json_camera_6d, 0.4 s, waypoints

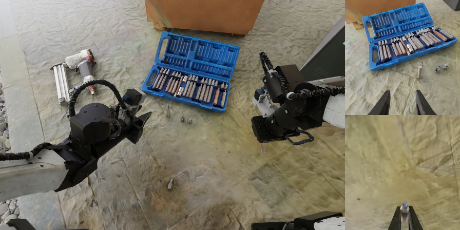R 267 61 527, 5 38 92, 99 -14 0, 10. L -87 -11 529, 51 -46 72, 80 56 -20, 35. Camera 549, 0 -50 -87
{"right": {"position": [0.267, 0.061, 0.527], "rotation": [-0.126, -0.913, 0.389, 0.991, -0.137, 0.000], "gripper": 0.010}, "left": {"position": [-0.087, -0.011, 0.529], "rotation": [0.314, -0.684, -0.658, 0.800, 0.564, -0.205], "gripper": 0.035}}

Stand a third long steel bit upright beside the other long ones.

{"right": {"position": [0.173, -0.007, 0.500], "rotation": [-0.248, -0.929, -0.275, 0.964, -0.266, 0.031], "gripper": 0.000}, "left": {"position": [-0.238, 0.063, 0.534], "rotation": [0.639, -0.758, -0.128, 0.762, 0.647, -0.028], "gripper": 0.036}}
